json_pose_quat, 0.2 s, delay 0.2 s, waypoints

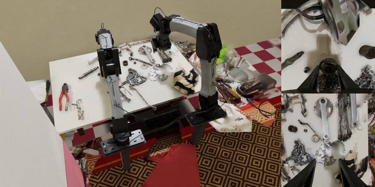R 426 -135 148, 35 -3 -93, -9 -100 0, 56. L 531 160 42, 18 -3 -98, -14 -99 1, 45. Camera -441 303 856, 62 -23 -75, -35 -94 0
{"right": {"position": [0.426, -0.135, 0.148], "rotation": [0.007, 0.983, -0.044, 0.181], "gripper": 0.056}, "left": {"position": [0.531, 0.160, 0.042], "rotation": [0.010, 0.993, -0.067, 0.093], "gripper": 0.045}}

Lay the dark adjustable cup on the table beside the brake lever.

{"right": {"rotation": [0.004, 0.982, -0.044, 0.183]}, "left": {"position": [0.539, 0.157, 0.029], "rotation": [0.008, 0.992, -0.067, 0.103], "gripper": 0.000}}
